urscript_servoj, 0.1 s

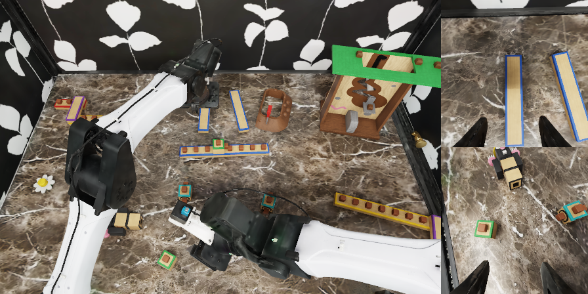R joints 65 89 48 -8 -4 0, 159 58 92, 21 62 -76, 92 -39 -6, 57. L joints -27 141 128 -45 -13 -21, 551 65 89, 54 -4 -84, -5 -100 2, 57. Camera 1 5 712, 53 1 -85, 0 -100 -1
servoj([1.1269, 1.5491, 0.8320, -0.1454, -0.0722, -0.0059]) # right
rq_move(97) # right
servoj([-0.4679, 2.4688, 2.2394, -0.7933, -0.2197, -0.3643]) # left
rq_move(97) # left

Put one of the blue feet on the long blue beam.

rq_move(96) # right
servoj([-0.4702, 2.5176, 2.2395, -0.7513, -0.2386, -0.3638]) # left
rq_move(98) # left
